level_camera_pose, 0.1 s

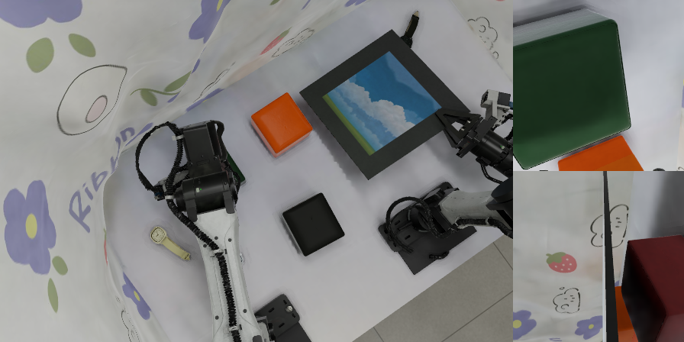R 382 848 212, -74 20 64, 13 98 -16, 3. L -91 834 105, -8 95 30, -36 -31 88, 53. Camera 977, 0 99 11, 100 0 0
R595712303426520564513598484003 L477709276492595530464469588053

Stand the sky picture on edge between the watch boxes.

R595710302426520564511598482000 L477709276492595530464469588054
